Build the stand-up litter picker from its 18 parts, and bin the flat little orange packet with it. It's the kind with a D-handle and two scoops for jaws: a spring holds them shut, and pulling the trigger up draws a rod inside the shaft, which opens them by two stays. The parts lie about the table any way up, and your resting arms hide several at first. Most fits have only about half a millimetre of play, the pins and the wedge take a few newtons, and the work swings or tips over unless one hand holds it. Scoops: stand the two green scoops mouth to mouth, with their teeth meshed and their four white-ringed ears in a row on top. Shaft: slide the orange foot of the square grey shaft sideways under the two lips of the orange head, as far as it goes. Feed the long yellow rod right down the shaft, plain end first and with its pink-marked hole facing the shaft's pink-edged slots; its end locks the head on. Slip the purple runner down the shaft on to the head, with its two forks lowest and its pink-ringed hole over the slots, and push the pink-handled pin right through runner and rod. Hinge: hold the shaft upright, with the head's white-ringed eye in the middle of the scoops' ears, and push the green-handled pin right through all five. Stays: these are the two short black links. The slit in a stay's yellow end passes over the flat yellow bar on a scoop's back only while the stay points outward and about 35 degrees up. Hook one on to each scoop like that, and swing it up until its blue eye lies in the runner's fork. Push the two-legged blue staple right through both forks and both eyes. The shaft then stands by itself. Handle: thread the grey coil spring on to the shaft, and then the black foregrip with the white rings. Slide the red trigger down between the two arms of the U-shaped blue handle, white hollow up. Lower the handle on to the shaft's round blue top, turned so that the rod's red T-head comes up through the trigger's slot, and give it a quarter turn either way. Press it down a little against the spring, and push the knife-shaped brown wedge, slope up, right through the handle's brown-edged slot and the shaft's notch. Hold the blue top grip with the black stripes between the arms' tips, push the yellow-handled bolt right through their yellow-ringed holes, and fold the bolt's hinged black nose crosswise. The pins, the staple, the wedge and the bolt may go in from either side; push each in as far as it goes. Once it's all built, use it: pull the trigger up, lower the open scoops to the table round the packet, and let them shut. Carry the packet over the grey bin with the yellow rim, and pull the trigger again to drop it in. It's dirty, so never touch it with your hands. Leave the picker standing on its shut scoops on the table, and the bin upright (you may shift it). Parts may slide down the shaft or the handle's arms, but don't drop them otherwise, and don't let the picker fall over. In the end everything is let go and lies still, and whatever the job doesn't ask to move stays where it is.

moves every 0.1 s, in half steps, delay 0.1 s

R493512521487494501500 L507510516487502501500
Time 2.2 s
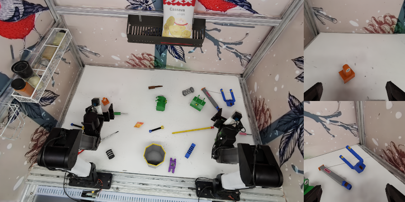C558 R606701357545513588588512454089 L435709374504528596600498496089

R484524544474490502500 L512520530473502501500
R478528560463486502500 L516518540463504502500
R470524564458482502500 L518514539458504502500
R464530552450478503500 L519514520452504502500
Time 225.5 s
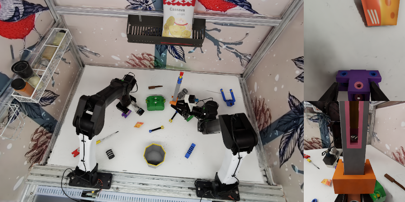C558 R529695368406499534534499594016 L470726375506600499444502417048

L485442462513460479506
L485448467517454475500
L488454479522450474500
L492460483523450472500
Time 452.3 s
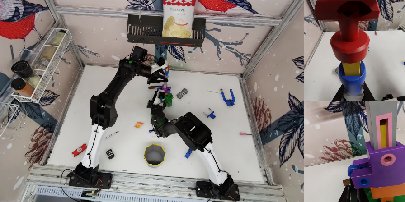C558 R512710397504503600597522495008 L523678396592539491491500400018

R501496501
R501496501
hold
R501496501
R501496501500502500514
R501496501500502500508 L500502500
R500496500500502500506 L500504500
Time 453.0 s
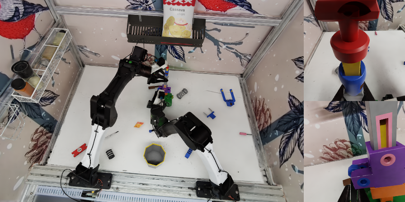C558 R513711397506504600598521494018 L524678396592539491490500400018

R494490497 L499506501
R492488497504498504500 L500504500
R493486498504498504500 L500504500
R493486498504498504500 L500504500
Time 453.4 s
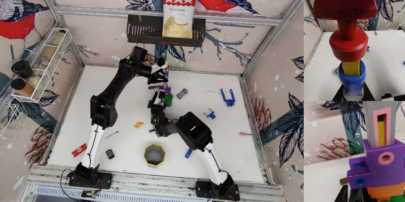C558 R513711397506504600598521493016 L524678396592539491490500400018

R493488498504498504500 L500504500
R493488498504498504500 L500504500
R496488499 L500504500
R497488500
R499490501 L500504500
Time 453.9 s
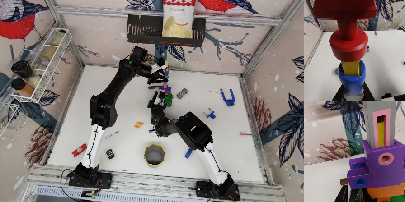C558 R513710397506504600597521493016 L524678396592539491490501400018

R497492500 L500504500
R497496500
L500504500
hold
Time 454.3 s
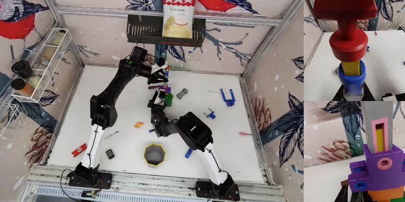C558 R513709397506503600597522493016 L524678396592539491490501400018

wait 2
R499494487
R502484473
R504474455
R504466443
R498478446493492487505
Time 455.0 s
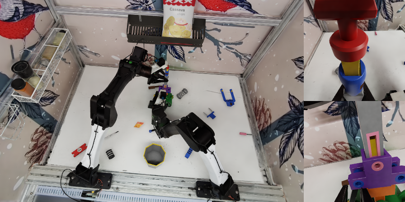C558 R514705392505503600597522494016 L524678396592538491490501400018

R495490452486482477505
R494510462480474464500
R488530467473468454500
R482544470468464450500
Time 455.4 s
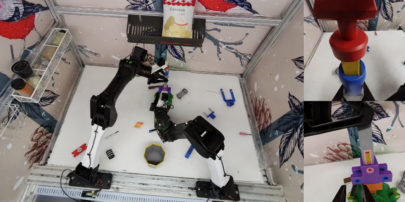C558 R514699386498506600599515501020 L524678396592538491490501400018

R482554470466464447500
R485556467466462447500
R489558469464462446500
R492560466464462446500
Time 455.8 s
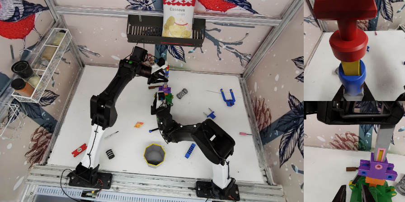C558 R512700382485519597599496516020 L524678396592538491490501400018

R491560464464462446500
R492564460464460446500
R494566459464460446500
R494564459464460446500
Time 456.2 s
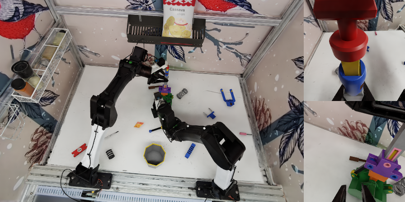C558 R511702378475535590592479534020 L524678396592538491490501400018

R494558459466460447500
R492548460467460448500
R492538463468460450500
R494536462467460451500
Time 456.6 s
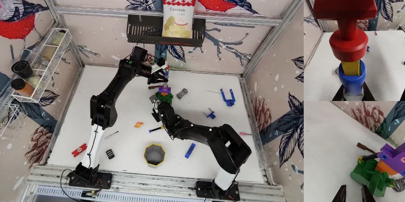C558 R510707373470552580578466552020 L524678396592538491490501400018

R497538459467460451500
R501542455466462450500
R504544452466462450500
R504544452466460450500
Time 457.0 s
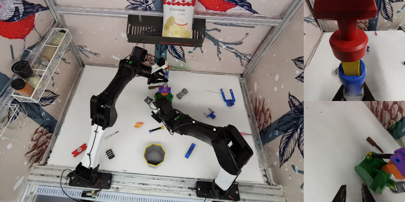C558 R509708370471567568561458567020 L524678396592539491490501400018

R505546451466460450500
R507552449463460450500
R507560446460460447500
R507570444459460445500
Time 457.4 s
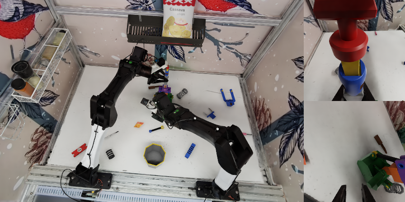C558 R509706367474578558542455579020 L524678396592539491490501400018

R507572438457460444500
R508570434457458444500
R511564434457460444500
R514562434457460444500
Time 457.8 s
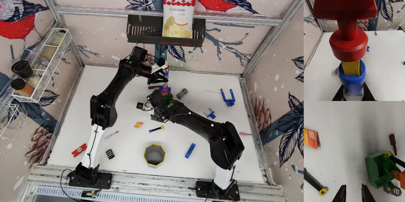C558 R507709363484588544519459589020 L524678396592539491490501400018

R517560434457460444500
R521560433456460443500
R525558431456460443500
R530554433459464443500
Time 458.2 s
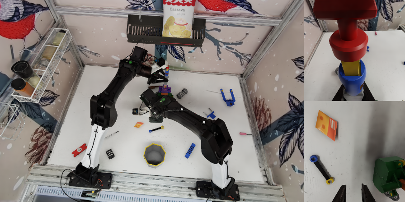C558 R506712359495595530496470595020 L524678396592539491490501400018

R532550436461468448500
R534546440464470451500
R534542448470478460500
R531540451470478460500
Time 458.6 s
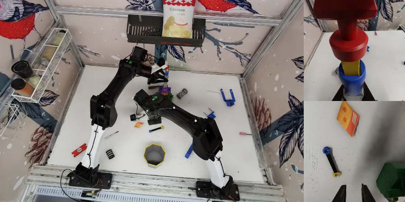C558 R506714355506597522481480596020 L524678396592539491490501400018

R528540451470476460500
R525540451470474457500
R526538452471478461500
R531534457475484468500
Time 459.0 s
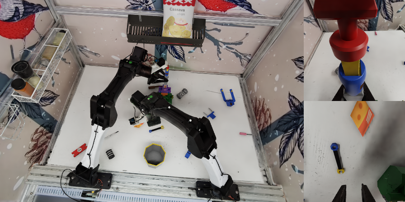C558 R506715352515597517471488595020 L524678396592539491490501400018

R532532464478490474500
R530530468481494477500
R526530472482494478500
R523530472483494480500
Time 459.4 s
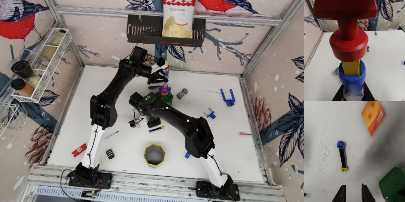C558 R507716351518597515469492595020 L524678396592539491490501400018

R520526475485494484500
R516516479488496487500
R510506485493498493500
R506502492
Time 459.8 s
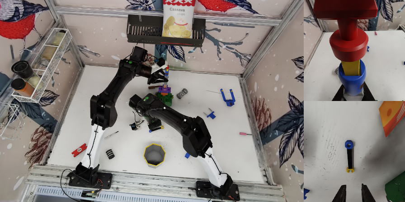C558 R510719348525596509466500594020 L524678396592539491490501400018

hold
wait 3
R496510499
R493518496
R490528496
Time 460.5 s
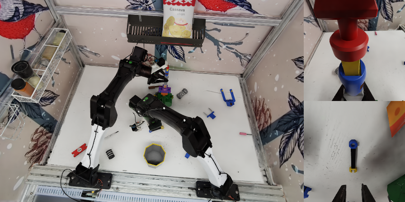C558 R510719347526596509466501594020 L524678396592539491490501400018

R490536496
R493542501
R496546504
R498546507
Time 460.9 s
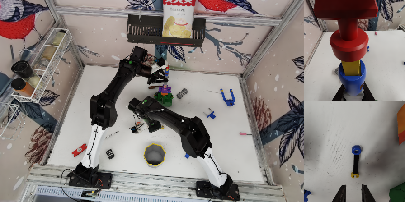C558 R510724346526596508465502594020 L524678396592539491490501400018

R497544508
R497534508
R498532510
R498530510
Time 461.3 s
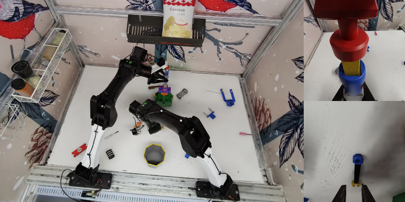C558 R509728346526596509465501594020 L524678396592539491490501400018

R501530510
R503526509
R503528509
R504528507
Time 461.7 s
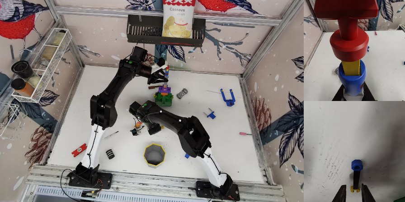C558 R509730346526596509465501594020 L524678396592539491490501400018

R504528507
R504524507
R503518509
R501514507
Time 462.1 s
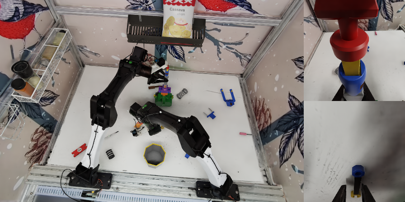C558 R509732346525596509465500594020 L524678396592539491490501400018

R503514506
R503514506
R503512506
R504512504
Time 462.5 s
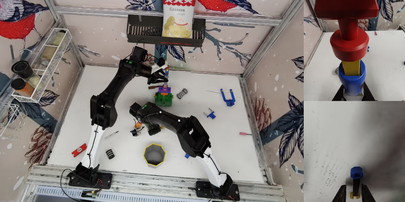C558 R509733346525596509465500594020 L524678396592539491490501400018

R503508503
R503504503
hold
hold
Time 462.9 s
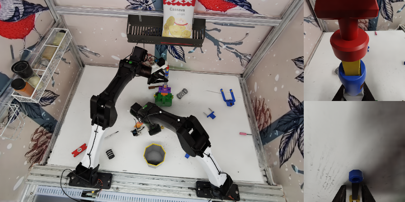C558 R510734347525596509466500594020 L524678396592539491490501400018

hold
hold
R499498499500500500479
R499498499500500500479
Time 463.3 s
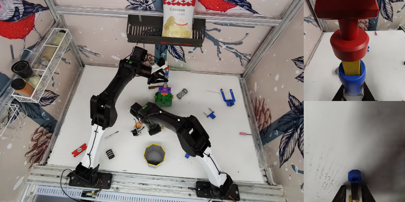C558 R510734347525596509466500594008 L524678396592539491490501400018

R499498499500500500492
R499498499500500500492
R500498500500500500492
R500500500
R500498500
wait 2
R501470499
R501442499
R504426504500510508492
R505418511504518518493
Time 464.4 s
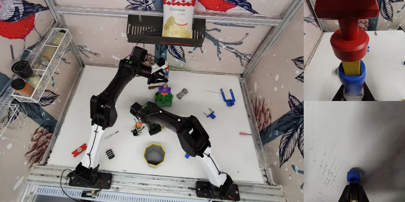C558 R510731347526596509466501594008 L524678396592539491490501400018

R512430513506528530492
R515438519509536538492
R512450519512540544492
R502462526515542547492
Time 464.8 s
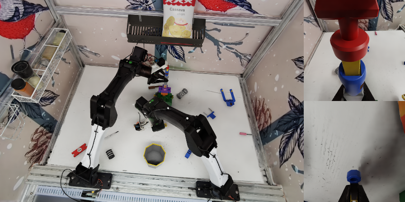C558 R515725349516598506480497598008 L524678396592539491490501400018

R494468528515542550492
R488466531517542553492
R488460534519542554492
R488456537519542554492
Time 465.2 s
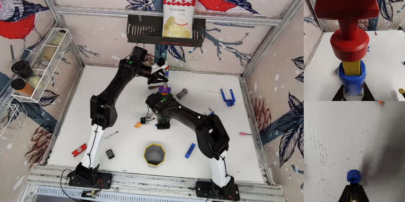C558 R519726350501600507501493600008 L524678396592539491490501400018

R485454539519542554492
R486456541519542554492
R488456539520542553492
R488454539522542554492
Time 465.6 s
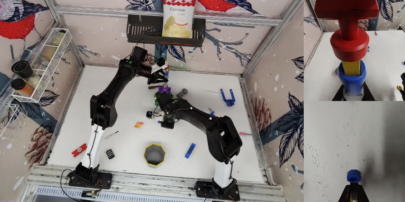C558 R523725353485598513523491597008 L524678396592539491490501400018

R488450542522542554492
R486446546523542556492
R489444549523542556492
R489444549523540556492
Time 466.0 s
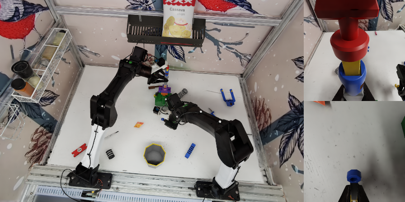C558 R526724355471593522544493589008 L524678396592539491490501400018

R489442549523540556492
R490440551524540554492
R490438551526540556492
R493434551526542556492
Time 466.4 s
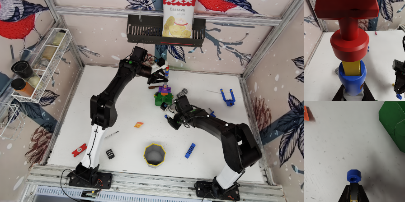C558 R529724358460586532563500578008 L524678396592539491490501400018

R495432552527542554492
R495428555529542556492
R497426555530542554492
R500424555530542554492
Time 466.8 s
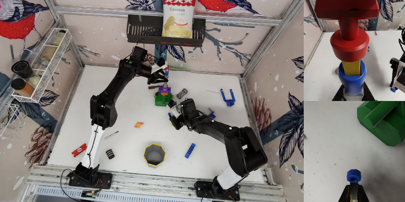C558 R532724360454577545577510563008 L524678396592539491490501400018

R502422557530542554492
R502418557531542556492
R505416557533542554492
R507416554533542554492
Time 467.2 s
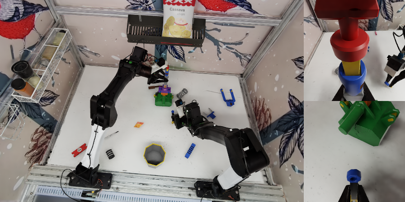C558 R534723363451566557586523546008 L524678396592539491490501400018

R512414555534544553493
R517416556533544552492
R519420554532546550492
R522428551530546552493
